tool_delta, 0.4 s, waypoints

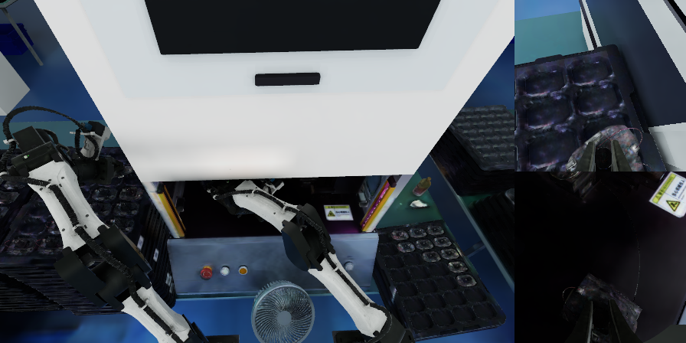R 43 763 483, 61 66 44, 60 -2 -80, 14. L -391 538 467, 22 66 71, 97 -6 -25, 13. Camera 1045, -1 77 63, 100 1 0

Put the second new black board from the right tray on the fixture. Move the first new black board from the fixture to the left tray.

R500500500500500500493 L502495506501500505493
